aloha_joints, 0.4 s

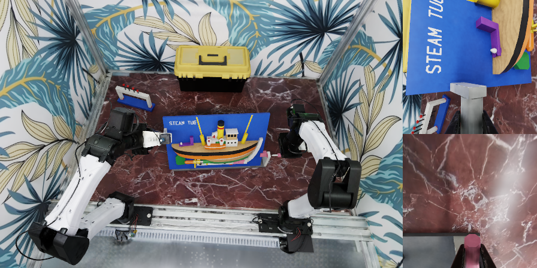R joints 0 85 62 -65 0 84, 254 -304 91, 0 0 -100, -100 -10 0, 14. L joints -16 50 56 -53 16 71, 231 189 229, 54 -45 -72, -82 -8 -56, 22. Camera -179 10 979, 50 2 -87, 5 -100 1
[-0.281, 0.878, 0.974, -0.919, 0.286, 1.237, 0.23, -0.004, 1.489, 1.077, -1.128, 0.007, 1.468, 0.15]

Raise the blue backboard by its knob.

[-0.369, 0.792, 0.958, -0.980, 0.228, 1.170, 0.00, -0.004, 1.489, 1.077, -1.128, 0.007, 1.468, 0.00]
